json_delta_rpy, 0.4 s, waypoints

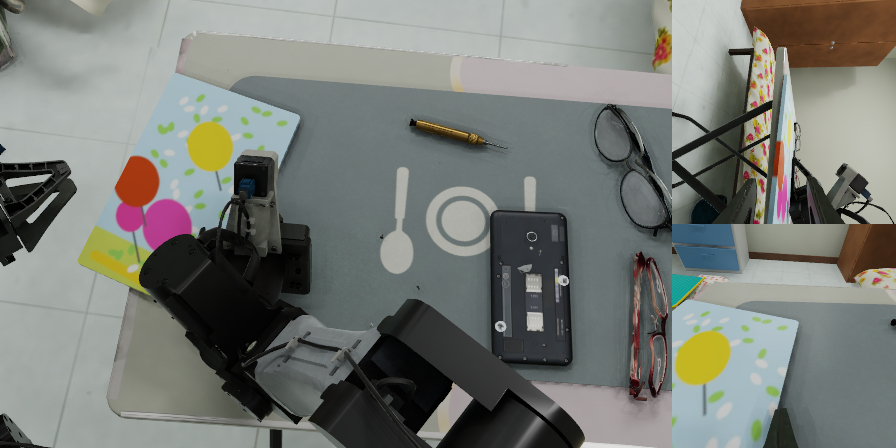R 321 126 15, 90 12 -43, 15 -99 4, 0. L 292 333 15, 74 -67 -10, 7 -7 100, 37. Camera -1 -23 860, 35 9 -93, 25 -97 0

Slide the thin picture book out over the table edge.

{"right": {"position": {"x": -4.9, "y": 17.0, "z": 1.0}, "rotation": {"roll": 1.4, "pitch": 0.1, "yaw": -1.6}}, "left": {"position": {"x": -4.0, "y": -4.9, "z": -9.0}, "rotation": {"roll": -3.2, "pitch": -1.7, "yaw": 0.0}, "grip": 0.38}}
